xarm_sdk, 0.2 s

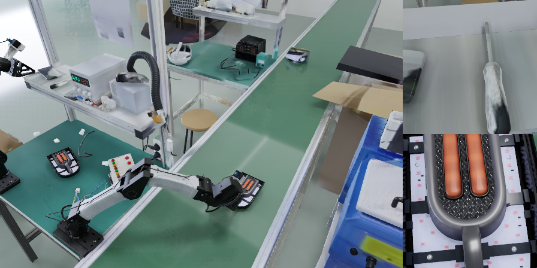R 456 -722 64, 78 -9 -62, -13 -99 -1, 45. L 287 253 454, 85 -10 -52, -12 -99 0, 47. Camera -316 -1040 1018, 67 43 -60, 54 -84 1
right.set_servo_cartesian([456.2, -722.3, 63.7, -178.8, -51.9, -8.2])
right.set_gripper_position(401)
left.set_servo_cartesian([287.4, 253.0, 454.3, -179.9, -58.7, -6.8])
left.set_gripper_position(420)

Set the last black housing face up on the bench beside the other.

right.set_servo_cartesian([473.1, -727.2, 51.6, -179.8, -51.5, -8.8])
right.set_gripper_position(403)
left.set_gripper_position(429)
